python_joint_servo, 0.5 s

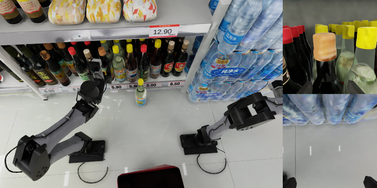R joints -85 92 93 -88 -27 -84, 103 -591 88, 46 1 -89, -1 -100 -2, 92. L joints -34 57 32 32 -23 4, 330 169 187, 98 -19 11, -19 -98 -3, 50. Camera -168 22 787, 47 -3 -88, -7 -100 0
right.servo_j([-1.489, 1.612, 1.616, -1.528, -0.467, -1.462])
right.gripper.move(0.092)
left.servo_j([-0.601, 0.990, 0.552, 0.564, -0.406, 0.065])
left.gripper.move(0.050)

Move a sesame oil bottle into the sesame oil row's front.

left.servo_j([-0.534, 1.092, 0.620, 0.665, -0.328, 0.048])
